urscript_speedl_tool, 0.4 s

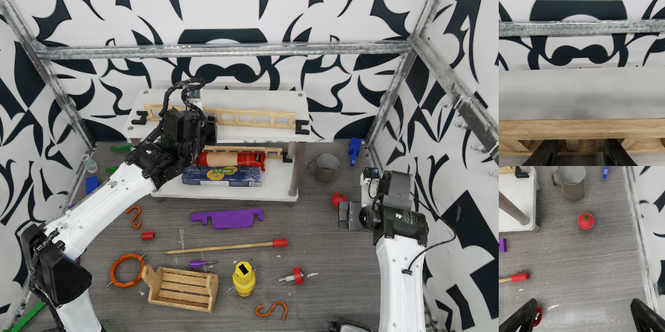R 278 662 383, 6 82 57, 100 -1 -9, 92. L -124 516 590, 11 27 96, 99 -1 -11, 44. Camera 889, 0 77 63, 100 1 0

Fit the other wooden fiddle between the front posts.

speedl(in_tool([0.000, 0.000, 0.000, 0.00, 0.00, 0.00]), a=5) # right
rq_move(3) # right
speedl(in_tool([0.000, 0.000, 0.001, 0.00, 0.00, 0.00]), a=5) # left
rq_move(139) # left
